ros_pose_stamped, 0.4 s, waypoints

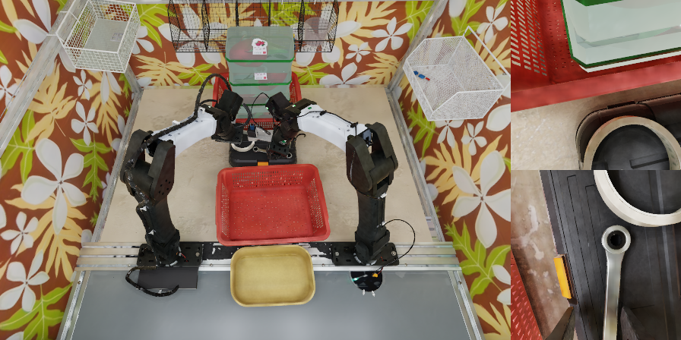R 336 -23 86, 5 31 -95, 98 -20 -1, 38. L 398 118 98, 42 -10 -90, -19 -98 2, 39. Camera -185 27 887, 49 1 -87, 0 -100 -1
right_pose: {position: {x: 0.3364, y: -0.0226, z: 0.0863}, orientation: {x: -0.767, y: -0.622, z: -0.120, w: 0.106}}
right_gripper: {position: 0.0378}
left_pose: {position: {x: 0.3984, y: 0.1181, z: 0.0985}, orientation: {x: 0.971, y: -0.092, z: 0.220, w: 0.032}}
left_gripper: {position: 0.0395}

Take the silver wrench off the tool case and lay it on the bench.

right_pose: {position: {x: 0.3449, y: -0.0234, z: 0.0662}, orientation: {x: -0.773, y: -0.610, z: -0.137, w: 0.104}}
right_gripper: {position: 0.0369}
left_pose: {position: {x: 0.3998, y: 0.1235, z: 0.0748}, orientation: {x: 0.970, y: -0.084, z: 0.225, w: 0.023}}
left_gripper: {position: 0.0377}
